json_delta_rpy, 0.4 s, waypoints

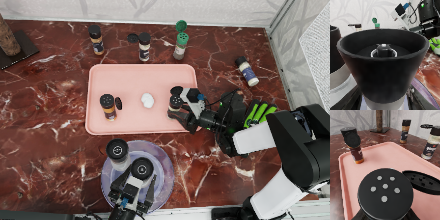R 330 -113 61, 49 82 -29, 86 -51 -1, 37. L 126 -9 77, 90 -43 -9, -43 -90 1, 63. Camera 7 -1 711, 43 -11 -89, -6 -99 10

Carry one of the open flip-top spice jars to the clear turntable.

{"right": {"position": {"x": 0.0, "y": 1.2, "z": 2.2}, "rotation": {"roll": 0.0, "pitch": -0.4, "yaw": 0.0}, "grip": 0.00}, "left": {"position": {"x": -22.9, "y": 17.8, "z": 6.9}, "rotation": {"roll": 3.4, "pitch": -0.4, "yaw": -3.5}, "grip": 0.67}}
